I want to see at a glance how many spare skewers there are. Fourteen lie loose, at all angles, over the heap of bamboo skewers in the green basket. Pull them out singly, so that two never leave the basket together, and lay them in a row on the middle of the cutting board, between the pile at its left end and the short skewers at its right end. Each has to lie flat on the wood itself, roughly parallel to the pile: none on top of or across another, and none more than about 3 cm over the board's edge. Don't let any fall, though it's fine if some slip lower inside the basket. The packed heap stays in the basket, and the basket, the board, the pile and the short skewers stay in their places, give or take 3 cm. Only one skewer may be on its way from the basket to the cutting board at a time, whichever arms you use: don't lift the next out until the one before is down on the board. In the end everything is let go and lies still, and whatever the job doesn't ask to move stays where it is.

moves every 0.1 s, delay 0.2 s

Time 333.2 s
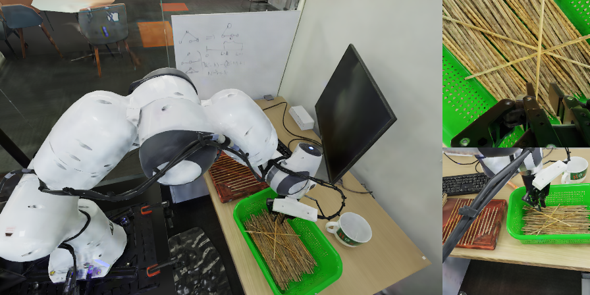C548 R568699339494598479403499525024e485561319

R498499498
R498499499
R498499500
R498499500
R498499500
R498499500
R498499500
R498499500
R498499500
R498499500
R498504499
R498509498
R498512497
R500512497
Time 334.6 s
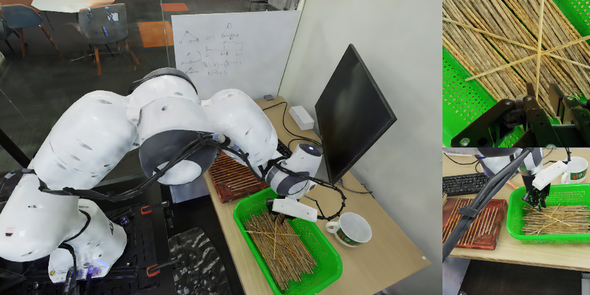C548 R568699338494598479403499526024e485561319

R502514497
R503515498
R504516498
R504513498
R504512499
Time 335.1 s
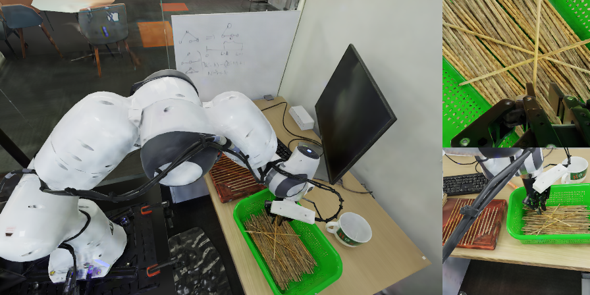C548 R567701337493597478403499526024e485562319

R505511499
R505510499
R505509499
R505507500
R505506500
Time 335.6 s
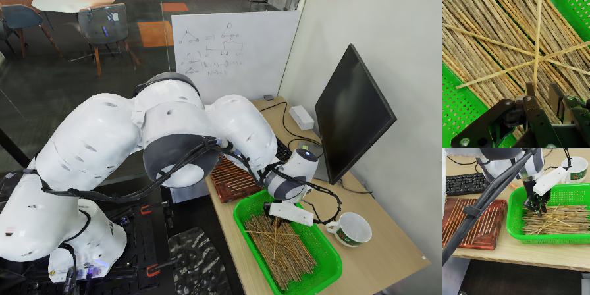C548 R566704337493597478403499526024e486563319

R506506500
R505506500
R504505500
R504503500
R504501501
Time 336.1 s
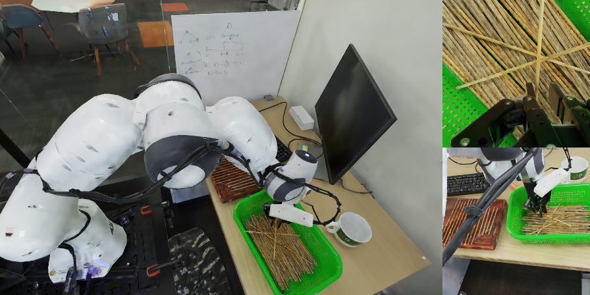C548 R567705337494598479403499526024e487564319

R503499501
R502499500
hold
hold
hold
